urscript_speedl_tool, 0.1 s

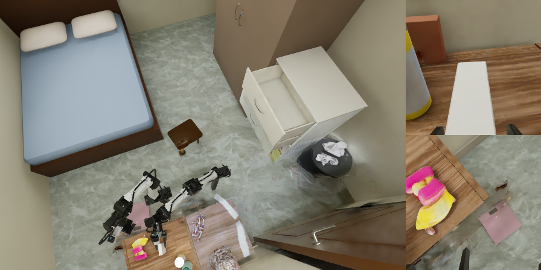R -484 1372 -29, -19 85 -49, -94 -2 33, 94. L -267 1497 -128, 21 18 -96, -98 1 -21, 48. Camera 1778, 0 92 40, 100 0 0

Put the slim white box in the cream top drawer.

speedl(in_tool([0.000, 0.000, 0.000, 0.00, 0.00, 0.00]), a=5) # right
rq_move(0) # right
speedl(in_tool([0.000, 0.000, 0.000, 0.00, 0.00, 0.00]), a=5) # left
rq_move(127) # left
